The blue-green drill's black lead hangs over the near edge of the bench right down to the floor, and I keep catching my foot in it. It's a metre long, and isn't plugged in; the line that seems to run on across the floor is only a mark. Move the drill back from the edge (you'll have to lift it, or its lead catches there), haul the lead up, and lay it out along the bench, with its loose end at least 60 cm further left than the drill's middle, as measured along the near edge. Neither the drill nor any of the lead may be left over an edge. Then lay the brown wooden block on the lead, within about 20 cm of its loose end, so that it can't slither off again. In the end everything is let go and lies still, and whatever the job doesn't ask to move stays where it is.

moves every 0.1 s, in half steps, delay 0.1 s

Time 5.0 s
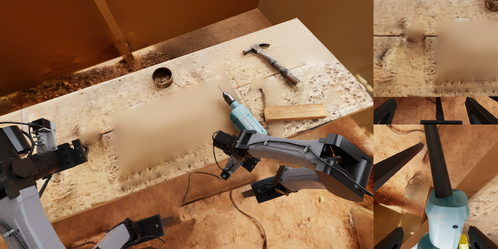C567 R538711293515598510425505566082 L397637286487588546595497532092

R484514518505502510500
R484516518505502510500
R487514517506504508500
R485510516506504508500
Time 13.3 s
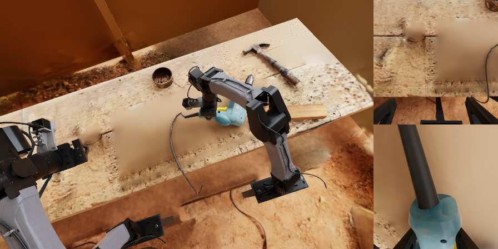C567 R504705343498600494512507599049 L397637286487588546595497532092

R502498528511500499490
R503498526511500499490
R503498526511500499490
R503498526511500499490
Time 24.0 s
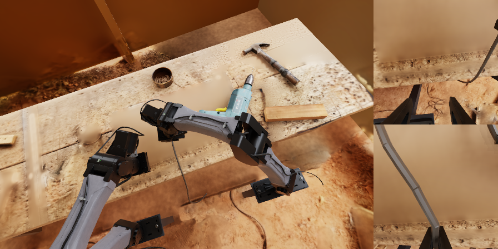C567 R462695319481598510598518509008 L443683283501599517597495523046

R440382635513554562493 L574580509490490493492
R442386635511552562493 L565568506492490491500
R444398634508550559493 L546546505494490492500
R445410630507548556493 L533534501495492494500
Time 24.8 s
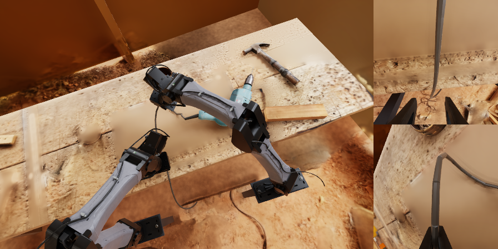C567 R451679354455583532578555468008 L455695286505599513596492527039

R459422605507536548493 L501512488494498500500
R464424594508532544493 L500512487494498500500
R474434574506524535493 L500510487
R481438559508518529493 L501508490
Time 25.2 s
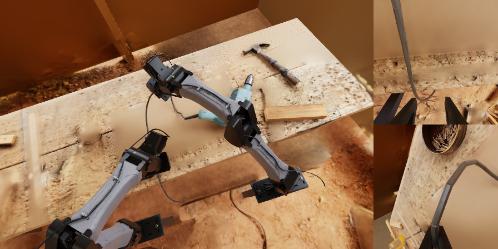C567 R446675365448576540562565457008 L455696285504599512596492528039

R490444541508512523493 L502504494
R500452529508508517493 L499502496
R499450525508504515493
R499452525509504513493
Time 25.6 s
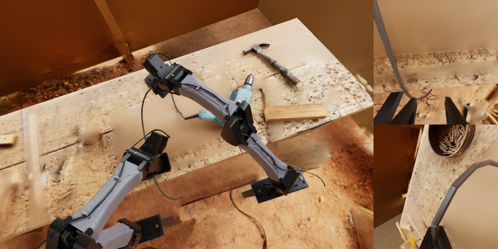C567 R444674367447574542558567454008 L455697285505599511596492528039

R499452525509504513493
R499450525509502513493
R500456521509502511493
R499468516508502509493
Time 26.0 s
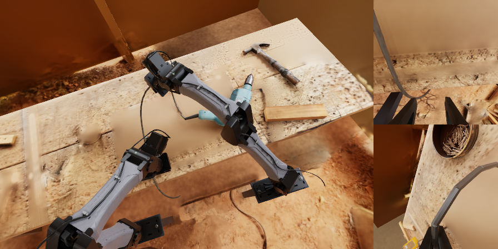C567 R445671370446572544555570455008 L455697285504599511596492528039

R496480507505500506493
R493480502505498506493
R491480502505498506493
R491482502505498506493
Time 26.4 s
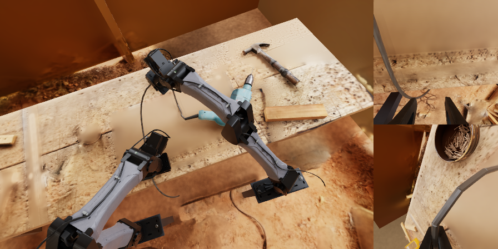C567 R445670370446572544555570454008 L455697285504599511596492528039

R491480502505498506493
R493484502505498506493
R494484500503498505493
R494488498
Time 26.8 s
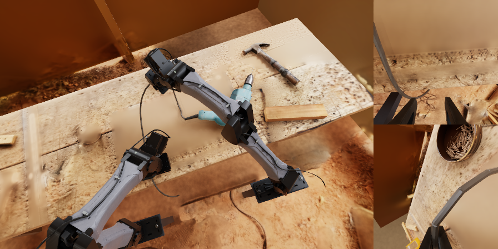C567 R445669371445570545554571455008 L455697285504599511596492528039

R497490497
R497492497
R497492497
R499492498
R499494498
R499494498
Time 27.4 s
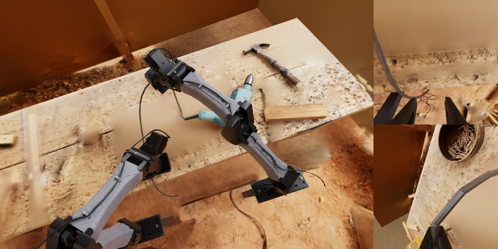C567 R445669371444570545554572455008 L455697285504599511596492528039

R499494498
R501494498
R501494498
R501494498
R501496498
R501496498
R501496498
R500496500
R501496498
R500496500
R500496500
R500496500 L494504498
R500496500 L487506494
L467518484499496502500
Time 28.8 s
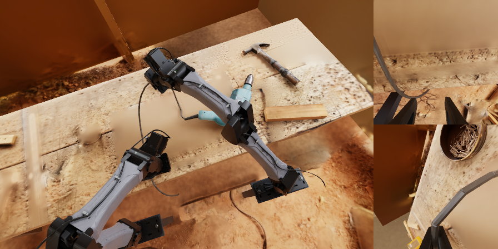C567 R444668371443569545553573456008 L455698284504599510596493528039

R502506499 L450522479499492502500
R502508499 L434524477501490502500
R502510499 L430526477502490501500
R502510499 L444520486504494501500
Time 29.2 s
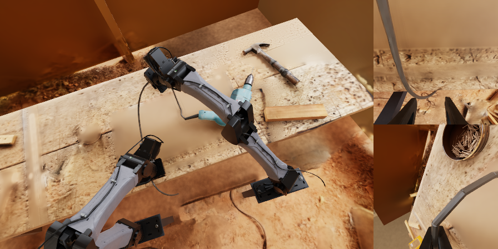C567 R444667371443568546553573456008 L445704278502600506594496535039

R502510499 L457526492
R502510499 L470526497506500500500
R502510499 L471528500506500500500
R502510499 L480516505506500500500
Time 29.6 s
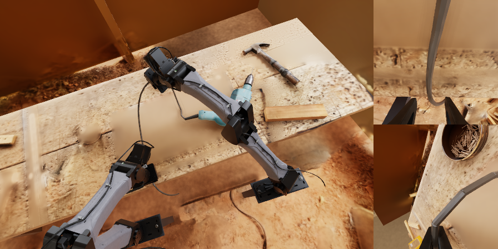C567 R444667371443569545553573456008 L439709274501600505593497538039

R500508500 L488514511508502500500
R501508498 L494514513508502500500
R501508498 L493518508506500500500
R500508500 L493518508
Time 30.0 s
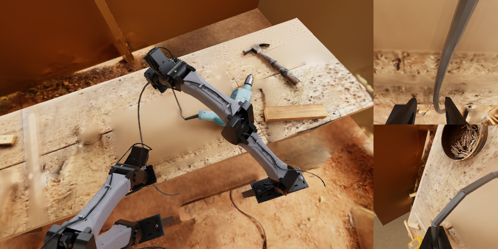C567 R444667371444569545553572456008 L438712274502600507593496537039

R500506500 L491518508
L494514507
L494516505
L496518505
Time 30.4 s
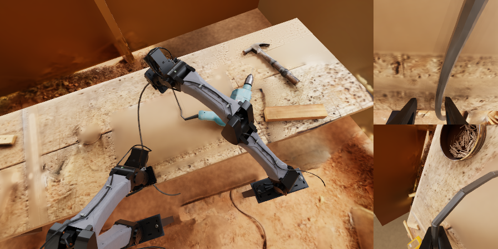C567 R444668371444569545554572456008 L437714274502600508592496538039

L496518505
L495514503
L495514503
L495514503
L495516503
L495514503
L495514503
L495514503
L495514503
L495514503
L495514503
L495514503
L495516503
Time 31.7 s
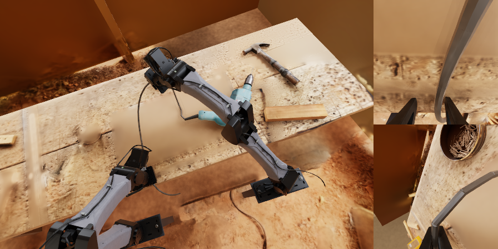C567 R444668371444569545553572456008 L437714274502600508592495538039

L495514503
L495514503
L495514503
L495510503
R500504500 L495504503
L495506503499500502462
R500504500 L495506503499500502462
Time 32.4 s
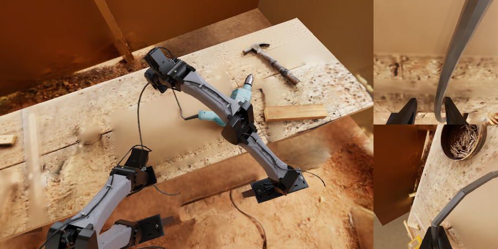C567 R444668371444569545553572456008 L437714275502600508592495538016

R500504500 L495506503498500501485
R500504500 L496504501498500501494
L496504501498500501494
R500504500 L496504501498500501494
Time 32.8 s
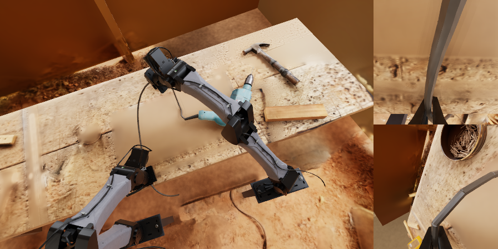C567 R444668371444569545553572456008 L437714275502600508592495538007

R500504500 L496504501
L496504501
L496504501
L496504501
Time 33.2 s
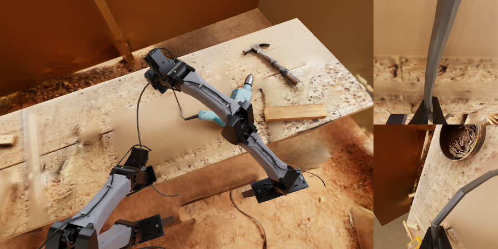C567 R444669371444570545554572456008 L437715275502600508592495538007

L496504501
L496504501
R500496500 L496504501
R502496501 L496504501
R500496500 L496504501
R500496500 L496504501
R500496500 L496504501
R502496501 L496504501
R500496500 L496504501
R499498496 L491498504
R496502493 L486492506
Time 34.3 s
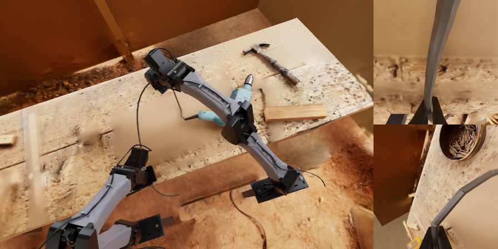C567 R444669371444570545554572456007 L437715275502600508592495538007

R490512485498500499493 L469478514499502502494
R485514473496500499493 L455464524501504504494
R481516465494500500493 L432454534502514507494
R476526453490500499493 L417450540502526507494
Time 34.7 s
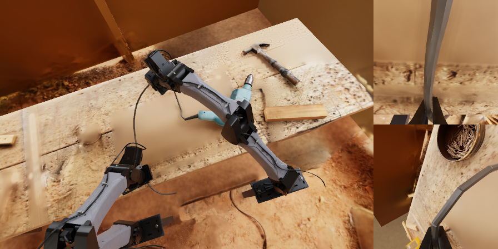C567 R443672371444570545554571455007 L431712277503600507592495539007

R471530442488498499493 L398460543500538508494
R469532435486498498493 L390470543500550508494
R472536431486498498493 L384476547501560511494
R474540432485500496493 L380478553503564511494
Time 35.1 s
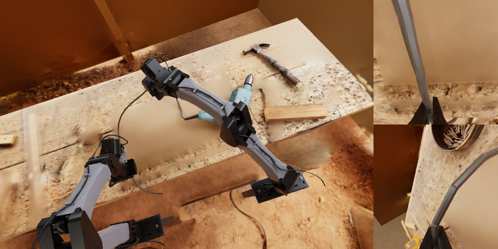C567 R439677366443571542554571454007 L414710282502600504596497527007

R476544431483500495493 L379476558505566512494
R476544433483500495493 L378476560505566512494
R475558430481498492493 L376476560505568512494
R476566426479498492493 L374476559505568512494
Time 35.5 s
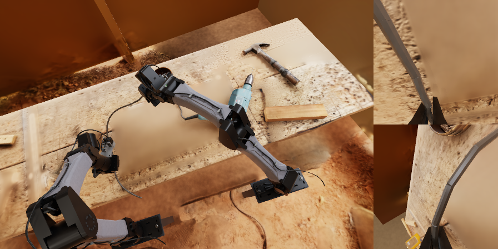C567 R434679360442571541552570452007 L394709289500600504600500502007

R474576424478496489493 L376478555503566511494
R475588422477496487493 L378478554501566511494
R475594422475496486493 L381478551499564510494
R473604421475496484493 L384480549499564510494
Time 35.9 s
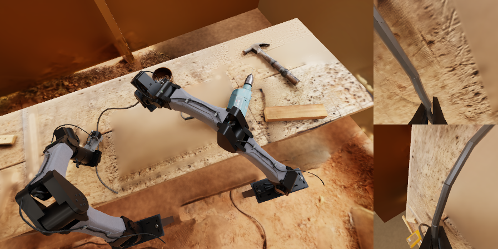C567 R430680354441571538551570450007 L373708298496600506597505476007

R473616421473496484493 L387480544498564508494
R473620421473494484493 L390482541496562507494
R473614421473496484493 L393484539494562505494
R472608423475496486493 L397486539493562504494
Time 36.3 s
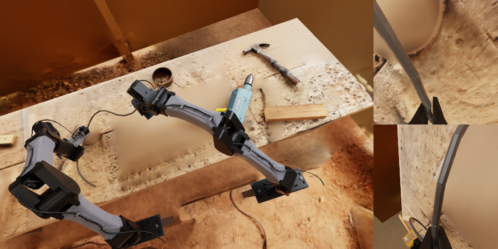C567 R426687347442574534553566447007 L352707306491599508587512452007

R476608426475496486493 L414494531491556502494
R482610426475496484493 L431502522490550499494
R484608433479496488493 L462516510489540495494
R489608438481496488493 L480528503490530493494
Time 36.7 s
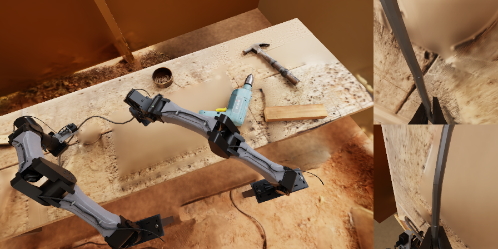C567 R423694342443576531554563445007 L334707312487599510574516434007

R491606445482498489493 L501534496490520491494
R495610446483498487493 L507534496493514490494
R496602449483498487493 L511524499494510492494
R499602452483498487493 L510516501496506493494
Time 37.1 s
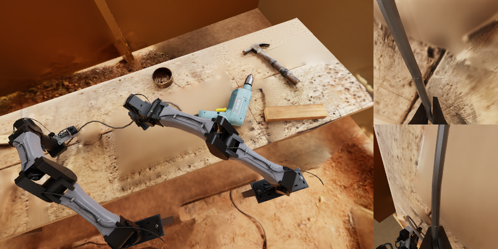C567 R421697340442575530554564445007 L331713311489599508569513429007

R503598453484496485493 L514506502498506493494
R505594456486496485493 L513502504498504493494
R507590456486496485493 L514500502498504493494
R507588456484498485493 L516500503498504493494
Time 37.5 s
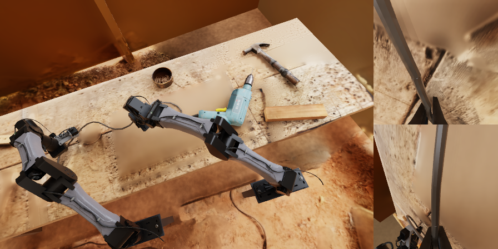C567 R420699339441575530553564445007 L331714311489599508569513429007

R508582457484498485493 L516500501498504493494
R508578459484498485493 L518500501498504493494
R507574460486496485493 L516500501498504493494
R511562470487498486493 L515502500498502493494
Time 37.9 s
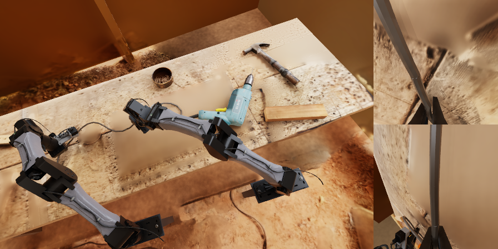C567 R420705337443577528555561443007 L331713311490599507569512428007

R514538481490498491493 L513504500500502494494
R512512493493500494493 L511504499
R508496500 L508504500
R503486505 L506504500
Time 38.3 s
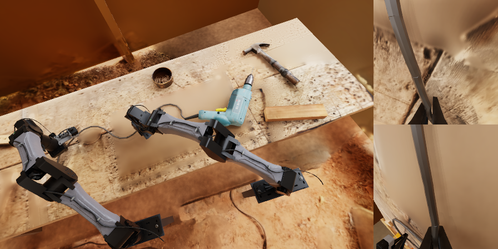C567 R421712333447581524559556441007 L332713311492599507568511428007

R500484508 L504502499
R497482510 L502504499
R497482510 L502504499
R497482510 L502504499
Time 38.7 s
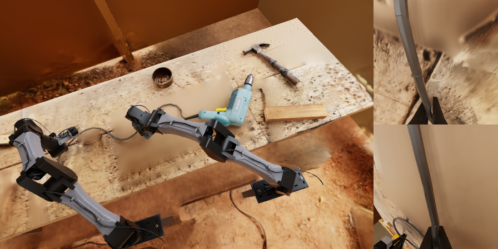C567 R422711333448582523559555441007 L332713311492599508568511428007

R495486509 L502502499
R496488507 L501502498
R496490505
R497494503
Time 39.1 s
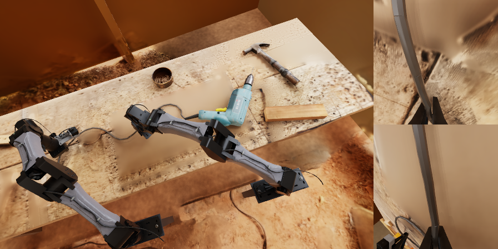C567 R421710333447581524559555441007 L333714311493599507568510428007

R497496503
R498496501
R498496501
R498496501
R498496501
R498496501
R498496501
R498496501
R498496501
R498496501501500502528 L500498500499500502529
R498496501501500502528 L500498500499500502529
R498498499501500502520 L498498499499500502520
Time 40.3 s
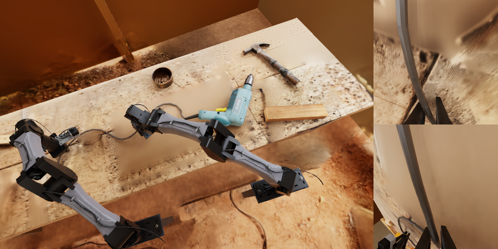C567 R421710333446581524558557441034 L333714311493599508568511428035

L499498496
R507504498 L499498496
R504496499 L499498496
R509482496 L501488496
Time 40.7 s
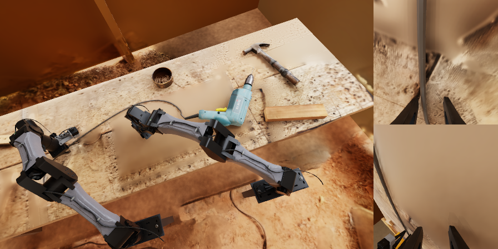C567 R421711333446581524558556441034 L333714311493599508568511427035

R514472494 L502478494
R532446489 L509450492
R542418485 L514422489
R571400485499504502505 L530392484502492501500
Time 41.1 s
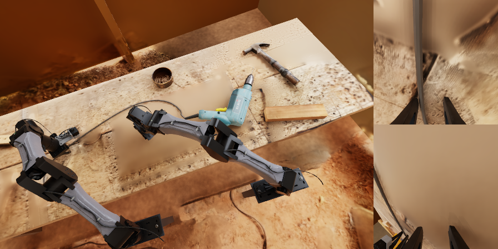C567 R427709330449583522560553440034 L335714309496600505568506427035

R590394493499508502505 L537362488509488505500
R623414507495514494511 L563354483517478505511
R650440521491522487508 L587362482522470504511
R674464532487526482512 L604386478527462502513
